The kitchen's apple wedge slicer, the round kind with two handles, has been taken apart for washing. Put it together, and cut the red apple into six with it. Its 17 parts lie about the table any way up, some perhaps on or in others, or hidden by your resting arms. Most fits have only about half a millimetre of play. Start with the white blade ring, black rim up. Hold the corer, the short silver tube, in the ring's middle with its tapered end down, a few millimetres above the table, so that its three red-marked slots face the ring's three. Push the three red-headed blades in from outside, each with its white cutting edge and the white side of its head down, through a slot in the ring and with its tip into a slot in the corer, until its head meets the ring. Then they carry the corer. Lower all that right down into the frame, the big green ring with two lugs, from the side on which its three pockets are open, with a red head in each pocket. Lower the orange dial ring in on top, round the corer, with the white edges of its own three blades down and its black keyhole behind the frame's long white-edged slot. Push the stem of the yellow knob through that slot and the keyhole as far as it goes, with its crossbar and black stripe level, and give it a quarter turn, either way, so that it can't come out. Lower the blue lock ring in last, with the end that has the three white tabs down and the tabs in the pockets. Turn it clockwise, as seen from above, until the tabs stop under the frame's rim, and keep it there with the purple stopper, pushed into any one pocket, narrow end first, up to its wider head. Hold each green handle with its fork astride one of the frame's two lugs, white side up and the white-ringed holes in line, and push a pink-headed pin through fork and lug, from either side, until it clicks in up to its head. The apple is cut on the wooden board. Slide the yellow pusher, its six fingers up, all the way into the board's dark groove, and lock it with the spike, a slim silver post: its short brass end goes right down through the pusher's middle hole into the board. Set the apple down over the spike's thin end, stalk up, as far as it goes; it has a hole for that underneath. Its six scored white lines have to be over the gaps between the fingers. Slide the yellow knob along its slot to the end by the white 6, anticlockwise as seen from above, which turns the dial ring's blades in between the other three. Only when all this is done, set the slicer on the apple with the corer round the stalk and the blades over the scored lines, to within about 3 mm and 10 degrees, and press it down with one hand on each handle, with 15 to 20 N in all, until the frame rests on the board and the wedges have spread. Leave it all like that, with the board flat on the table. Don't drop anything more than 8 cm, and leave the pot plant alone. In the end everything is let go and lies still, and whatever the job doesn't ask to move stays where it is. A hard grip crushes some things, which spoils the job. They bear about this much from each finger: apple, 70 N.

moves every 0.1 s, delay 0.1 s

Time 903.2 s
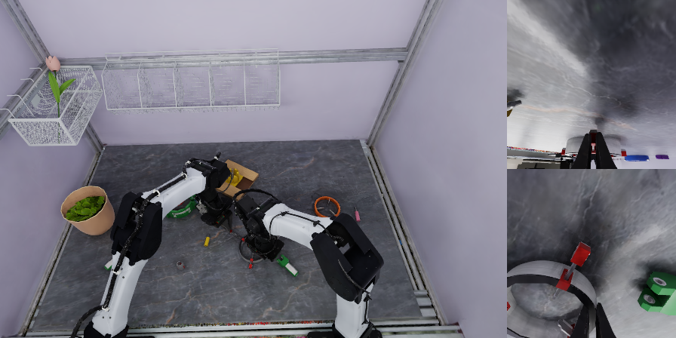C551 R506719340499600500579501439007 L478718361534590472561501579007

R501500500500500500493
R500500500500500500493
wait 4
L500500500502498501494
L501499499504497501494
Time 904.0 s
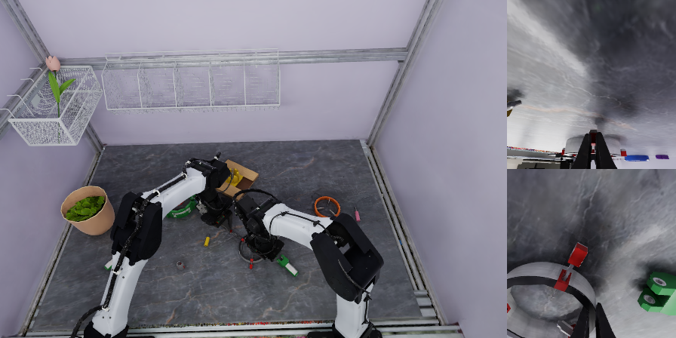C551 R506719340499600501579501439007 L478718361534590472561501579007

L501499497504497501494
L502497497504498501494
L505499498503499500494
L505501498
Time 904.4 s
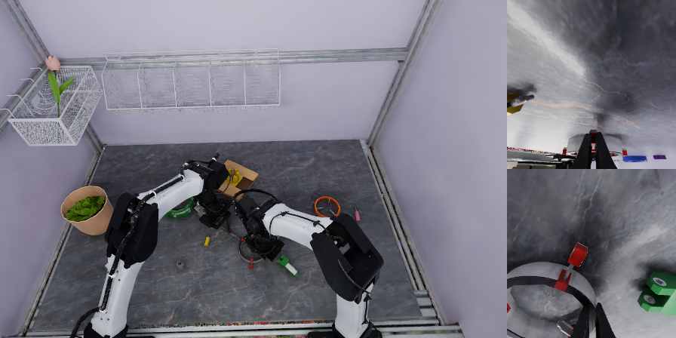C551 R506719340499600501579501439007 L477717360534591475559500581007

L505502499
L504502500
L504501501
L504502501
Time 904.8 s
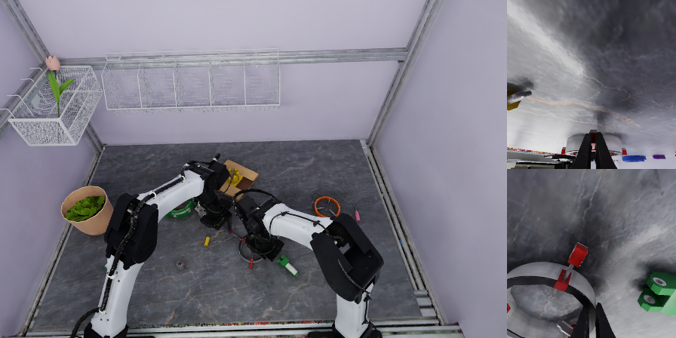C551 R506719340499600501579501439007 L478717360534591476558500581007

L505502502
L506501502
L505501502
L505502502
L503502501
L503502500
L503502499
L503502498
L504502499
L504502499
